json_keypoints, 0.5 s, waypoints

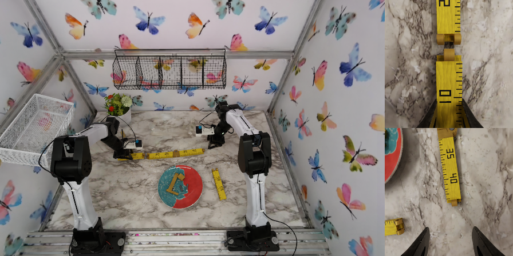R 427 -158 88, -5 40 -91, 100 0 -5, 54. L 393 254 28, 1 -36 -93, -100 -8 2, 30. Camera -121 -63 884, 63 -1 -77, -1 -100 0
{"right": {"points": [433.2, -206.8, 197.4, 390.7, -158.3, 89.7, 464.2, -158.6, 85.7]}, "left": {"points": [391.7, 297.3, 140.2, 368.5, 252.3, 28.6, 418.2, 256.2, 27.8]}}

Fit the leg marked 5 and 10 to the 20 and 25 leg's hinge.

{"right": {"points": [433.2, -206.8, 197.6, 390.3, -158.3, 89.9, 464.7, -158.6, 86.0]}, "left": {"points": [389.9, 295.3, 129.5, 371.1, 250.5, 17.7, 413.3, 254.1, 17.2]}}
